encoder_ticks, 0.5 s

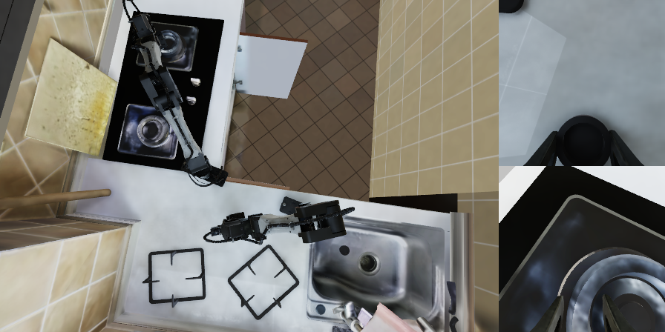R joints -136 145 121 -27 1 -1, -458 -675 54, -47 -43 -77, -70 71 3, 37. L joints -57 88 32 -6 -1 -1, 173 -35 17, 27 -40 -87, -83 -56 0, 47. Camera 53 3 1070, -14 -6 -99, -38 92 0
505,3694,3425,1745,2063,2036,37,1396,3044,2417,1983,2041,2042,47

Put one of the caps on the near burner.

512,3618,3463,1543,2047,2024,47,1414,2832,2379,1934,2077,2007,4
